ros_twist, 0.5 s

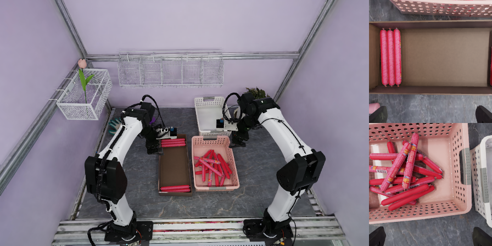R 342 -160 202, 7 34 -94, 99 -11 3, 93. L 332 169 168, 6 -37 -93, -100 -5 -4, 93. Camera -113 67 870, 64 -1 -77, -2 -100 0

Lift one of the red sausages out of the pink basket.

right_twist: {linear: {x: 0.000, y: 0.000, z: 0.000}, angular: {x: 0.00, y: 0.01, z: -0.01}}
right_gripper: {position: 0.093}
left_twist: {linear: {x: 0.001, y: 0.001, z: 0.000}, angular: {x: 0.01, y: -0.01, z: 0.00}}
left_gripper: {position: 0.093}
